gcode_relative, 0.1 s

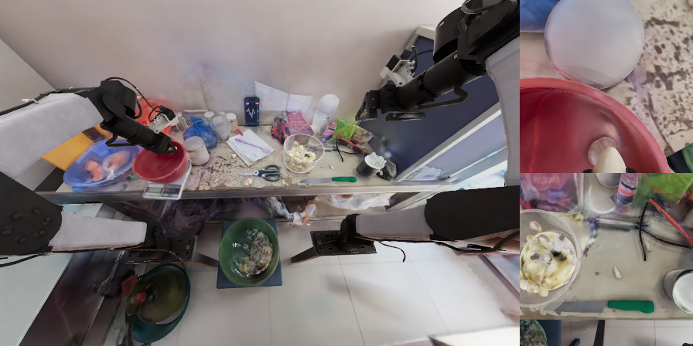R 279 -354 313, 51 0 -86, -1 -100 -1, 92. L 307 304 162, 37 -22 -90, -50 -87 1, 20. Camera -85 -1 555, 58 -4 -82, -4 -100 2

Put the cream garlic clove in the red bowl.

T2 G91 G1 X3.6 Y6.5 Z-13.7 A-0.3 B-0.3 C0.2 S13.6
